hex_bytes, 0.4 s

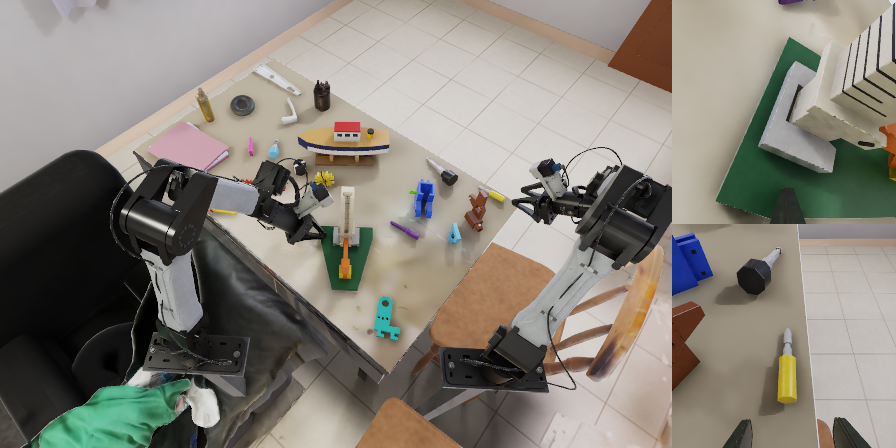R 463 805 579, -64 52 57, 66 -1 75, 48. L -40 832 484, 77 64 -5, 26 -39 -88, 0. Camera 857, 0 85 53, 100 1 0

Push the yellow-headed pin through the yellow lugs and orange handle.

7B681286A7F07F082B784800800800800800800FFF
